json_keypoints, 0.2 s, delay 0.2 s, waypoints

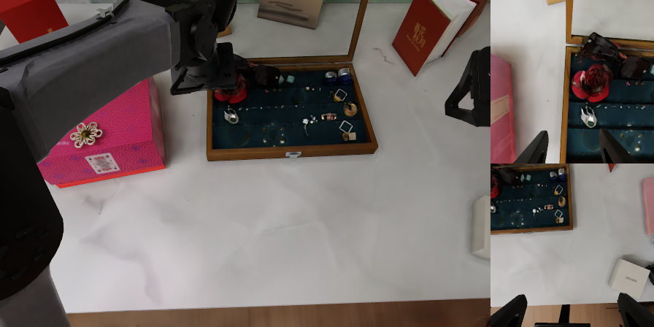R 275 -272 305, 44 0 -90, 0 -100 0, 92. L 477 70 140, 54 1 -84, 10 -99 5, 52. Camera 56 -2 559, 49 1 -87, 1 -100 0
{"right": {"points": [221.7, -272.5, 412.3, 274.8, -215.9, 305.0, 275.3, -327.9, 304.7]}, "left": {"points": [412.1, 68.6, 241.0, 480.4, 34.6, 141.6, 472.8, 106.1, 138.0]}}

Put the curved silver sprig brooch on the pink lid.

{"right": {"points": [221.6, -272.5, 412.4, 274.7, -215.9, 305.1, 275.2, -327.9, 304.7]}, "left": {"points": [410.1, 13.5, 246.0, 484.3, -14.7, 149.3, 472.0, 55.2, 145.6]}}
